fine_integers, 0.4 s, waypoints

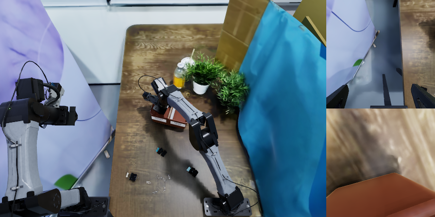R 493 -14 40, 28 16 -95, 87 -45 18, 41. L 274 352 312, 46 0 -89, 0 -100 0, 92. Camera -111 -20 965, 55 -1 -84, 0 -100 1
49320,-1384,4029,26175,16393,5127,4068,27424,35214,31206,-30513,57,-7391,9196

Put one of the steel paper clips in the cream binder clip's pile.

48723,-1692,12945,25722,16149,7551,3965,27440,35205,31233,-30506,67,-7413,9220
